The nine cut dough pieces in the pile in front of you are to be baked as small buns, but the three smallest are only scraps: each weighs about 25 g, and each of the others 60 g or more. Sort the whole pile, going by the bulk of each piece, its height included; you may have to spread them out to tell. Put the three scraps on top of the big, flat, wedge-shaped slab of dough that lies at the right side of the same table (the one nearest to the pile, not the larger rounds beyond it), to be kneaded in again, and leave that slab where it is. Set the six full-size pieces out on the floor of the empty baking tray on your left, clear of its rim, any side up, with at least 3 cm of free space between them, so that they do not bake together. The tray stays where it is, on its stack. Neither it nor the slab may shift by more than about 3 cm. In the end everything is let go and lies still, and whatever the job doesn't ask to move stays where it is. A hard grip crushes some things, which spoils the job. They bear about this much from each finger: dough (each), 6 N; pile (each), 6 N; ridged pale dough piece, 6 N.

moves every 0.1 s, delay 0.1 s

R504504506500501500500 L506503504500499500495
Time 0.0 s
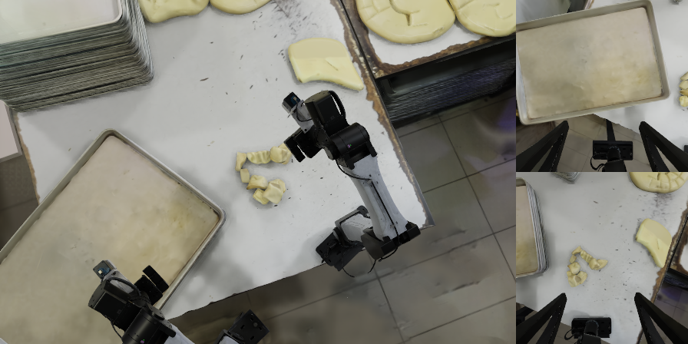C579 R521789335467587537573498569095 L422790238469589533571499570095

R508507512499502500500 L512506508499499499495
R514515522499504499500 L521511515499497498495
R516520529498504499500 L527513519500495499495
R515523532498503500500 L529513519500493499495
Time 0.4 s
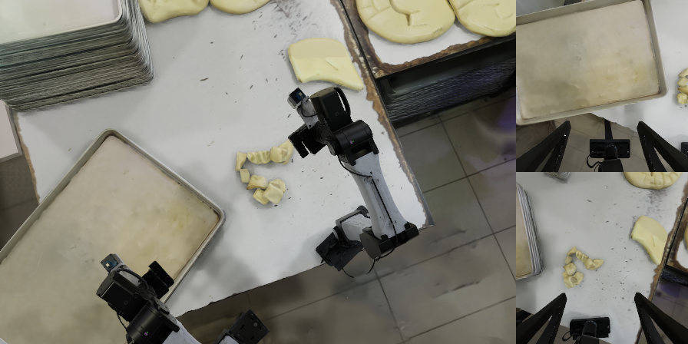C579 R525792339471588538576498565095 L426793242472591532572498569088

R514523534498502501500 L528513519500490499495
R514522534499502501500 L525512519500489500495
R513521534500502501500 L524514519500488500495
R513521534500502501500 L525514518500488499495
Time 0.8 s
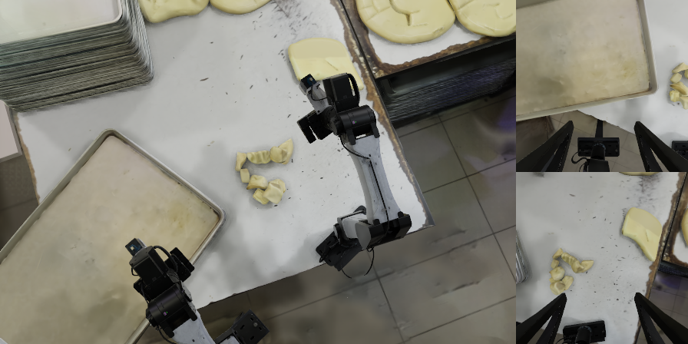C579 R532799349475590537581498559095 L438798249474592529571498570081

R514522535499502501500 L525514519500488499495
R515521535499502501500 L524515519500488499495
R515522535499503501500 L524519521499488499495
R515521535500503501500 L524520521498488499495
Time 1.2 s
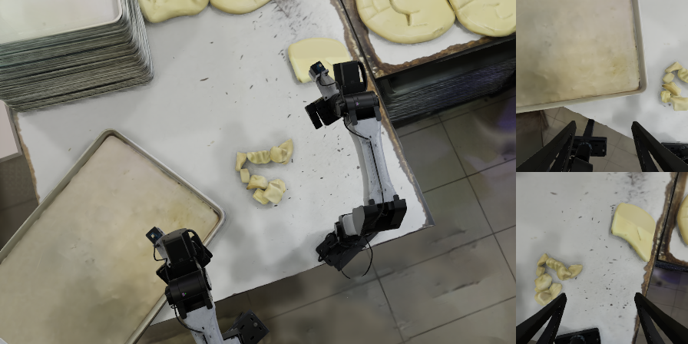C579 R539806360479591536584498554095 L449803256474593527568497573074

R515519535501503501500 L524519521498488499500
R516519536501503501500 L524518521499488499500
R516518537501503501500 L525518521499488499500
R516516538501504501500 L525518520499489499500
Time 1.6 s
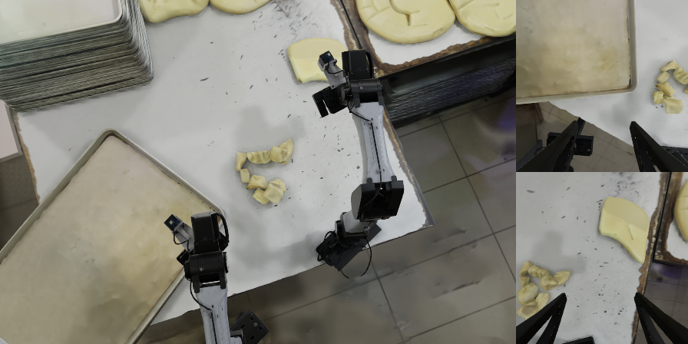C579 R545815370482592535587499548095 L459809264475594524564497577070

R516515539501504501500 L525518521498489499500
R517516539501504501500 L526517522498490500500
R518516537501504501500 L525515523499490500500
R515513529501503501500 L526513524500491500500
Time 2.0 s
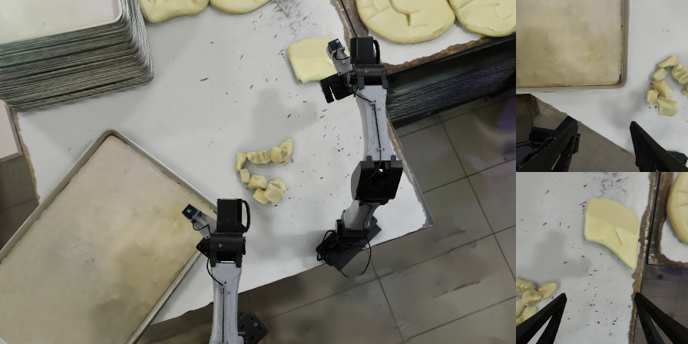C579 R551821382485593534590499543095 L469816271476595518559499581070

R510509522501502500500 L526512524501490500500
R506505517 L526512523500491500500
R503502513 L527514523500491499500
R502501509 L527515523499491499500
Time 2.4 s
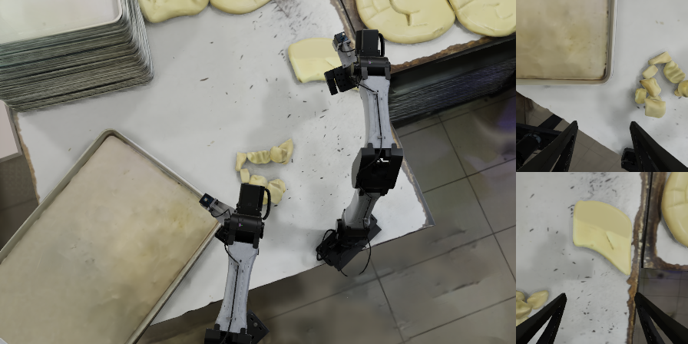C579 R555825388486593535592499540095 L479821279477596516554498584070

R501501505 L527515522499492499500
R501500505 L529516522498492499500
R501500504 L530516521498492499500
R501500504 L530516520497492498500
